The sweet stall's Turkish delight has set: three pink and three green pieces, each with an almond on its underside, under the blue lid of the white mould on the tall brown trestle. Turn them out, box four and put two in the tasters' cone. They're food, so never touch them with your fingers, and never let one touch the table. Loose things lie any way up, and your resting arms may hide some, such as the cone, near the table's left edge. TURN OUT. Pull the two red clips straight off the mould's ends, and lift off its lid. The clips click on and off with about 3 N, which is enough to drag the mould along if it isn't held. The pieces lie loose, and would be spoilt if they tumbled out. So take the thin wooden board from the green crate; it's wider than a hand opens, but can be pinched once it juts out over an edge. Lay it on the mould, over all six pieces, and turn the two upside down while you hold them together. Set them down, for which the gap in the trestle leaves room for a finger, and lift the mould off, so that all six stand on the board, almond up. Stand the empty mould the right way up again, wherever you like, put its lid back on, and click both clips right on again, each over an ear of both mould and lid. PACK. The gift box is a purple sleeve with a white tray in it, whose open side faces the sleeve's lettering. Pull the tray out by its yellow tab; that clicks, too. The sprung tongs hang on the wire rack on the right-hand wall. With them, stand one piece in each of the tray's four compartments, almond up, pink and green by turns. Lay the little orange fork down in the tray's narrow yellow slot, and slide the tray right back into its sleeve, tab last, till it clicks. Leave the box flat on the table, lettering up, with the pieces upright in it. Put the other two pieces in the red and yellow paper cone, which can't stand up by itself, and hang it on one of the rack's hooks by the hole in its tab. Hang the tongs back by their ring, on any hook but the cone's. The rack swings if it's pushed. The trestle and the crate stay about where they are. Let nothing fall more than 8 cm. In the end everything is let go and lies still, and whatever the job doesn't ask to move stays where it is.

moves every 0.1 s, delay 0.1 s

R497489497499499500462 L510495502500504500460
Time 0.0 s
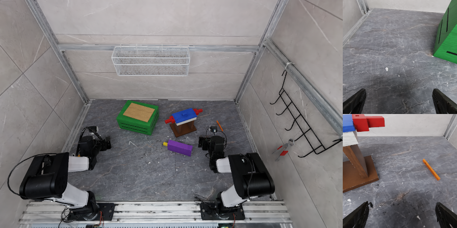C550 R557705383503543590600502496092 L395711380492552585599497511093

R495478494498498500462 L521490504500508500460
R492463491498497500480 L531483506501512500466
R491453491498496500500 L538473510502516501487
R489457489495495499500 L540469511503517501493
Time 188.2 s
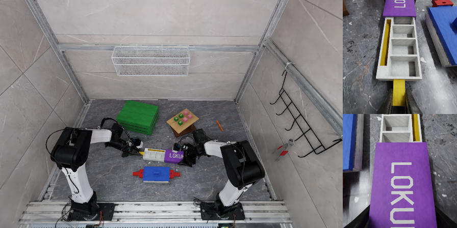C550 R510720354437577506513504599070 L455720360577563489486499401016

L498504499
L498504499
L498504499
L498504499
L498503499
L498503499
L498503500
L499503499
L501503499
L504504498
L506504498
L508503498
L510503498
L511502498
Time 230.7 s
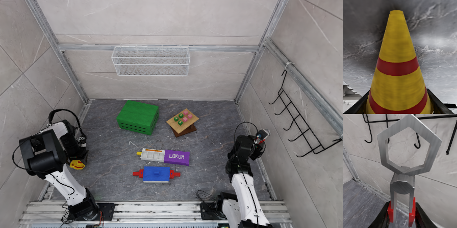C550 R604665352579516559558508419031 L374717342506594466600497509068

R464516518493480500500 L498503501500500500493
R468516516494482500500 L499503502500500500493
R466515518494480500500 L499493502
R464514519494479500500 L499482502
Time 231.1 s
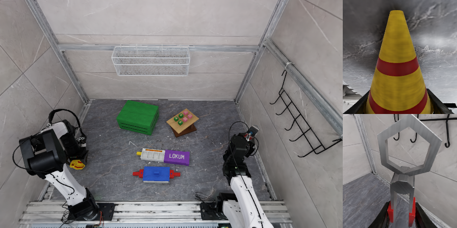C550 R594664357567516572572507431031 L374717342506594465600497509068

R467514517494481500500 L499480501
R463511518495480499500 L501472499
R461508519496479499500 L504467495499498500490
R466507517497481499500 L504468494
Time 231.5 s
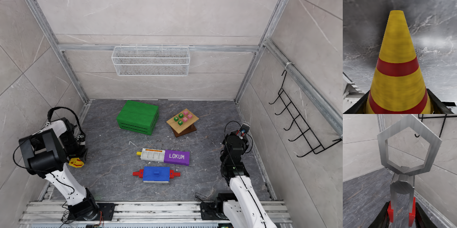C550 R584665362553518583583505445031 L373714343505594466600497509068

R464505519498480499500 L507469494500494500504
R461502521499478499500 L511471494500490500500
R464499520500480500500 L512473495501490500500
R461494521501479500500 L516477498502485500490
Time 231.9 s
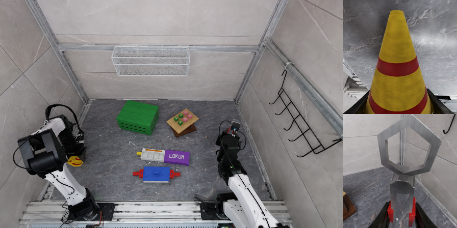C550 R573668367537522590592502461031 L373710343507593465599497513067

R459489522503478500500 L519481499502481500490
R463489520503480500500 L518483499502482500504
R460490521503478500500 L519484500502479500500
R457489521503477501500 L521484500502477500500
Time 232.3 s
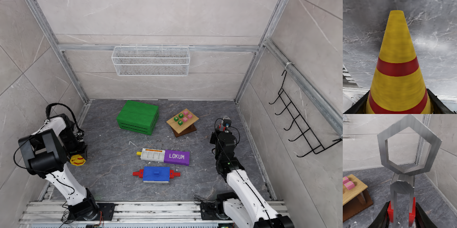C550 R563668373520524595598502479031 L377709344512593466597498526067

R461489519504479501500 L519485499502479500490
R458488520504478501500 L521485499502478500490
R456487520504477501500 L522486498501476500504
R461487518504479501500 L520487497501479500500
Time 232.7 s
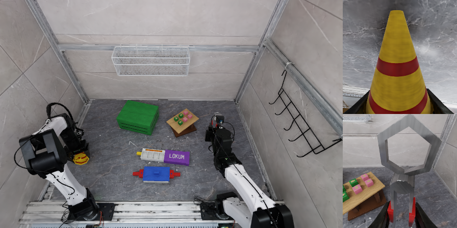C550 R553668378503525597600502497031 L381709346517594469590498543067

R458487518505477501500 L521488498501478499500
R456488519505476500500 L522489499502477499490
R460489517504479500500 L520489499502479500490
R457488517504477501500 L520489500502478500504
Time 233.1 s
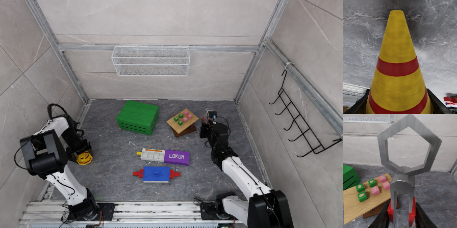C550 R543667384484526595599502516031 L385709346522593471581499559067

R455486517505476501500 L521489502502476500500
R460488515504478501500 L518490501502479500500
R457489514504477501500 L519490501502478500490
R455489514504475501500 L520490502503476500490
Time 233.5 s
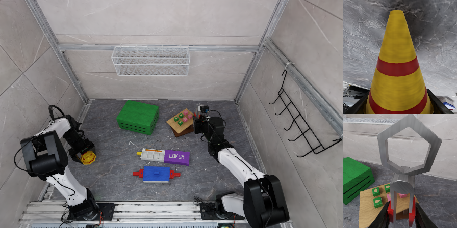C550 R532665390467526591594503534031 L389709347526593476569500572067

R460490513504478501500 L518490502503479499504
R458493513504477501500 L520490503503477499500
R456495512503475501500 L522490504502474499500
R463505510503479501500 L525491504502471499490
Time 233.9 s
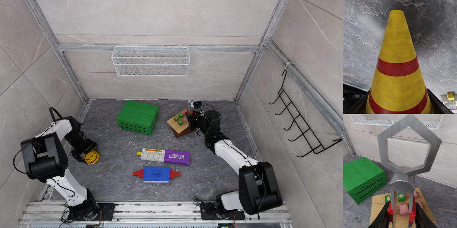C550 R521664395450525583586503550031 L394710348530594481554499584067

R472515505503484501500 L526491505502470499490
R484515499503489501500 L525491506503469499504
R489509497503492501500 L524491506503468499500
R493507496502494501500 L524491507503467499500
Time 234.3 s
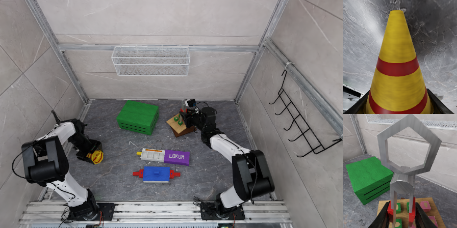C550 R515666398441524577580503561031 L400710349532594489532500595067

R494508496501495500500 L524491508503467499490
R495510496500496500500 L523492509503467498490
R496510496500496500500 L523492509503467498504
R496510496499497500500 L521494509503469497500
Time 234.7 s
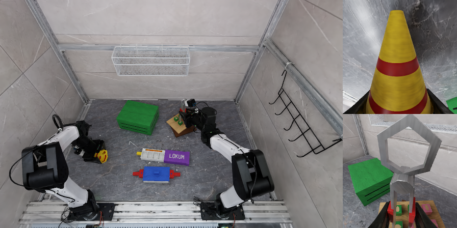C550 R514665398439522576578502562031 L406711351532595499505499600067

R497507498 L520495509503471497500
R499503499 L515499508503476497490
L511502507503482498490
L508501506503487498504
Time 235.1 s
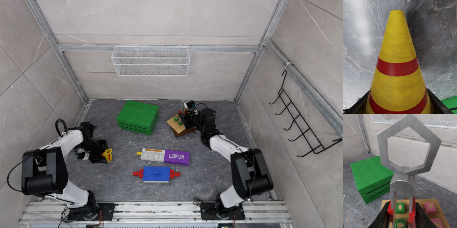C550 R513668397437523574577503564031 L411713352531595507482499598067

L506500505504491498500
L504500503504494498500
L503501501503496498490
L504501501503497498490
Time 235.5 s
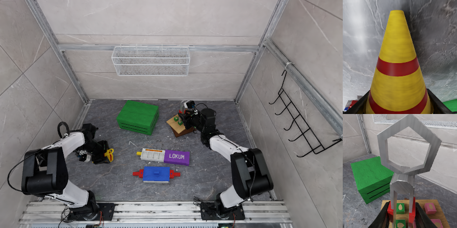C550 R513668397437523574577502564031 L412716353531595510475498597067

L504501501502498498504
L504500500502498498500
L504499499501498498500
L504499498501498498490
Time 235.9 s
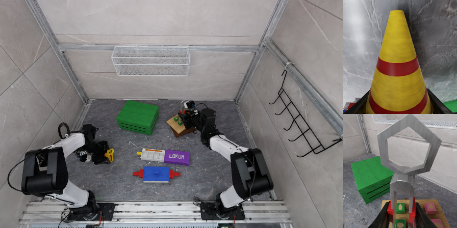C550 R513668397437523574577502564031 L412716354531595511474497597067

L504499498500498498490
L504499498500498498504
L504499498
L504499498
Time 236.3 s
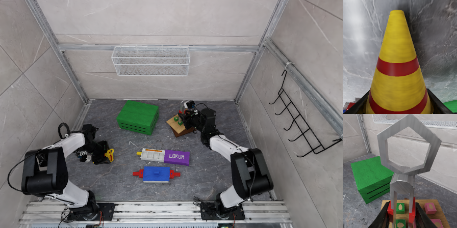C550 R513668397437523574577502564031 L412716354530595511474497596067

L504499498501499498490
L504499498
L504499498500500498504
L504500498
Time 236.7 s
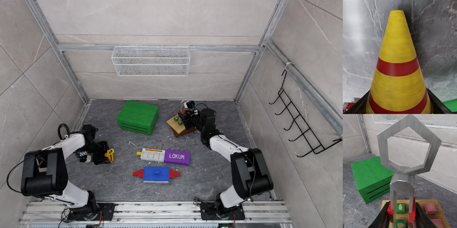C550 R513668397437523574577502564031 L412716354530594513472496596067

L504499498
L503499498500501498490
L502499498
L501500499500501499504
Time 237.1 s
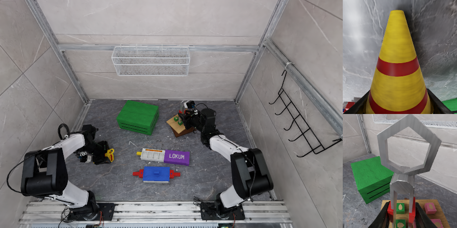C550 R513668397437523574577502564031 L412716354532594513472496596067

L501499499
L500499499
L499500499499500501490
L499500499499500501504
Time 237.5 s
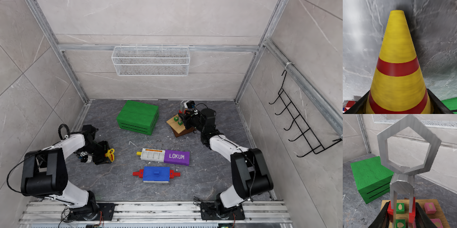C550 R513668397437523574577503564031 L413716354533594513472496596067

hold
R498503503502500501500
R496507505503500501500 L498500499500500501490
R495510506504499501500 L498500499
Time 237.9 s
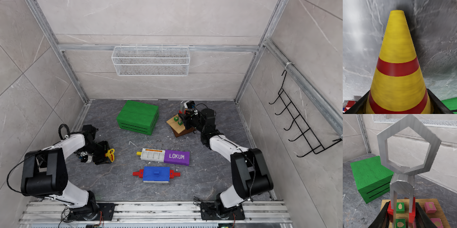C550 R513668397437523574577503564031 L413716354533594513472496596067

R496510505504499501500 L498500499500500501504
R497505504504500502500 L498500499
R498501504505500502500 L498500499
R498500504505500502500 L499500499500500501490
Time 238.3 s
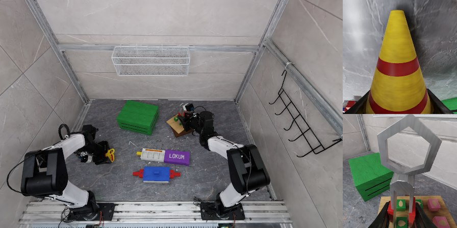C550 R512673398437523574577503564031 L413716354533594513472496596067

R498502504504500502500
R498502503503500501500 L499499499500500500504
R499500503
R499500502
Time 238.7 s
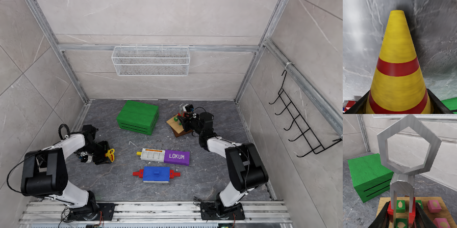C550 R512674398437521575577501564031 L413716354533594513473496596067

R499500502 L500499500500500500490
R499500502 L500499500500500500504
R499500502
hold
